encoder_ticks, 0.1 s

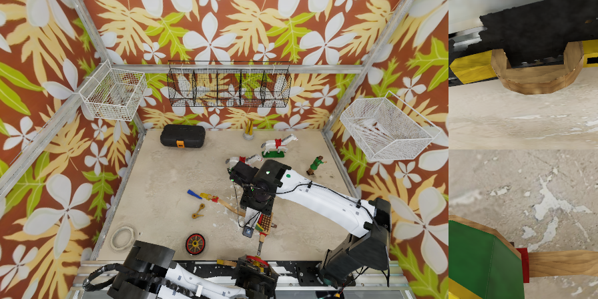R joints 55 99 92 -81 -3 -104, 179 -39 160, -3 6 -100, 36 93 4, 4. L joints -106 101 69 -52 -45 97, 25 -45 101, 65 -26 -72, 36 93 -2, 77. Camera -50 65 799, 63 0 -78, 0 -100 0
2670,3170,3090,1130,2016,866,4,847,3199,2832,1460,1540,3155,77

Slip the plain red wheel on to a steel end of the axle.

2670,3170,3090,1130,2016,866,0,850,3197,2836,1456,1543,3158,36
